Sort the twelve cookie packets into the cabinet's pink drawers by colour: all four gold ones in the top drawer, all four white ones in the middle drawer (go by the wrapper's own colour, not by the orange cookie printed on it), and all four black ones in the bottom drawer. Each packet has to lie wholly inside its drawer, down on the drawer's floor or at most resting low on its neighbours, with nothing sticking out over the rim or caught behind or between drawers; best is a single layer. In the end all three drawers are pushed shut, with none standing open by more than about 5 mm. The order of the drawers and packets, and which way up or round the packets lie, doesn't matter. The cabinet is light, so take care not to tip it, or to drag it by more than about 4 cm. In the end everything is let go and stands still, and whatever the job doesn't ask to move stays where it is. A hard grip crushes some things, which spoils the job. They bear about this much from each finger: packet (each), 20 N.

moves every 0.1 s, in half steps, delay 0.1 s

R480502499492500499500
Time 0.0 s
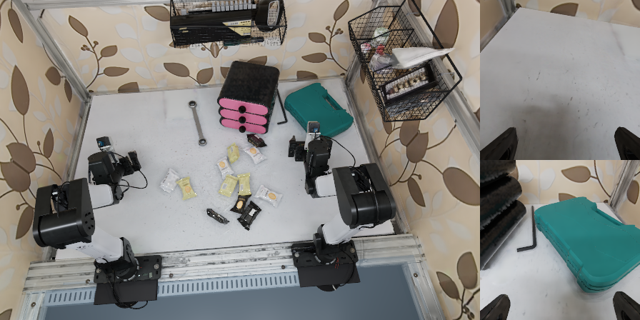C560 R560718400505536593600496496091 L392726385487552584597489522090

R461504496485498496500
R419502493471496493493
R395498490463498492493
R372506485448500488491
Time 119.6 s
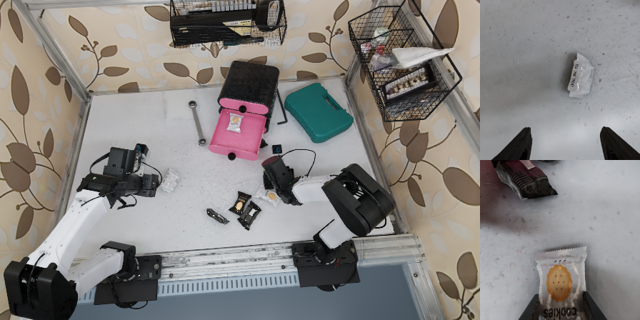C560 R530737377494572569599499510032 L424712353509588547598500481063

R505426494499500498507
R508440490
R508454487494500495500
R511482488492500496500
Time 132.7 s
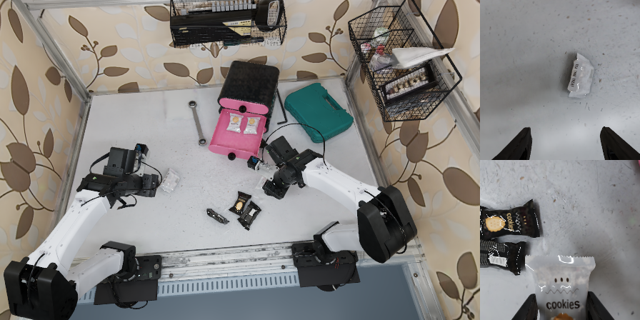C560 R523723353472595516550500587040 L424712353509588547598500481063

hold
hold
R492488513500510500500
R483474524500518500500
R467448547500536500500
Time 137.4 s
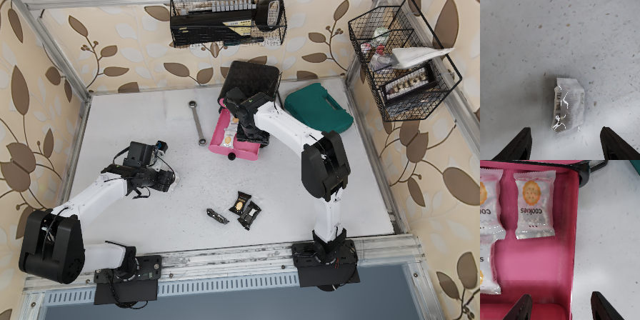C560 R513708392512594531598493481051 L432724363516589543594500465063

R625498480520466508505 L510502500502506499500
R623510480519464506509 L509502499
R619512482519464506506 L508504497
R603510486519464506507 L506504498
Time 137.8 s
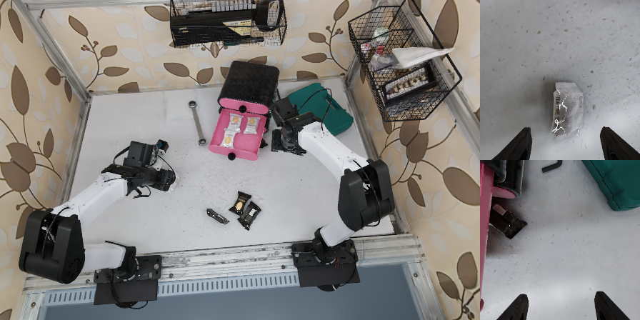C560 R543710384508592539599496490059 L433724364518588545593500464063

R585506492519464506500 L503504498
R550500502516466506500 L500504497
R528498505513470505500 L500504497
R502492513511474505500 L500504497
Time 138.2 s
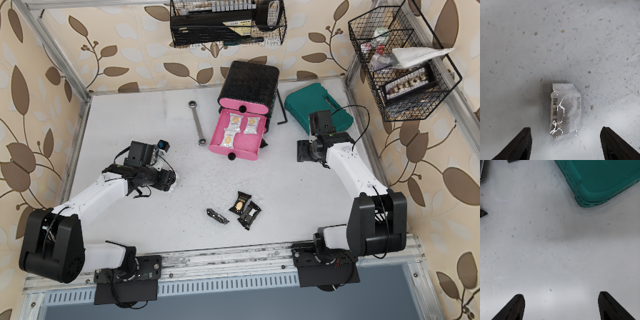C560 R560713380504590543600497496064 L434724364518588545593500462063

R489492512509480506500
R486490512509486506500
R491490511509490506500
R492490510506492505500
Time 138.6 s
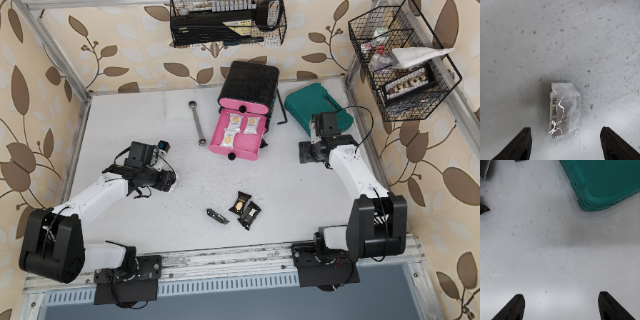C560 R561713380501589545600497505064 L434724364519588544593500462063

R492488510506494505500
R491490509506496505500
R493492507505498504500
R496492505
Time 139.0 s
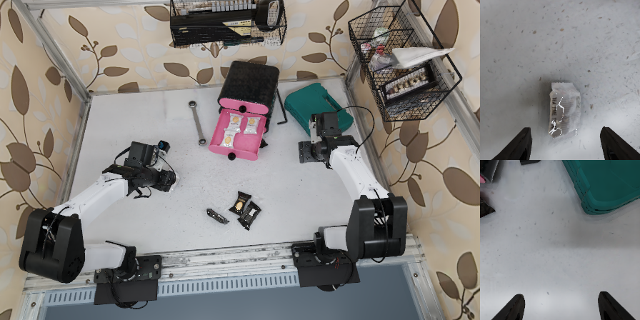C560 R560713381498588547600499507064 L434724364519588544593500462063

hold
hold
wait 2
L503522505
L507546510
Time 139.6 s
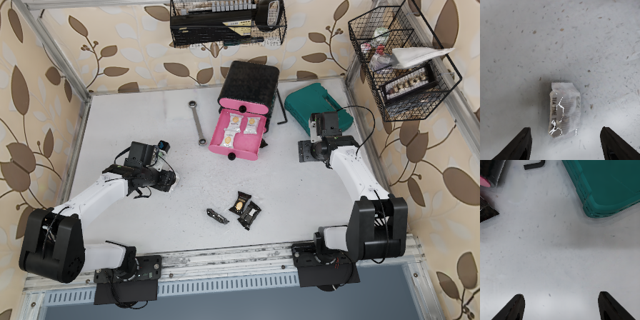C560 R559712381497588548600500508064 L434725364519588544593500462063

L510568515
L511570522
L509550530509498499500
L510534535512498499500
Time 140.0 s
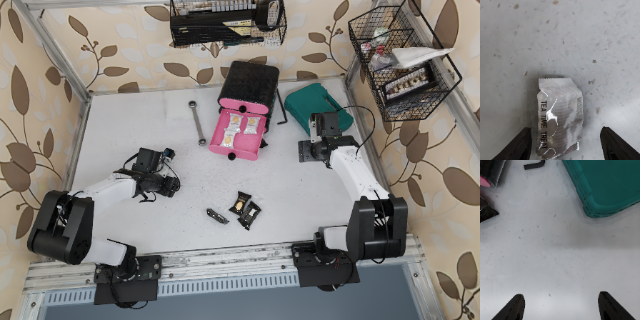C560 R559712381497588548600500508064 L435737363518590539592499461063

L507518534513498498500
L505514528510496498500
L500512514506496498500
L497510502
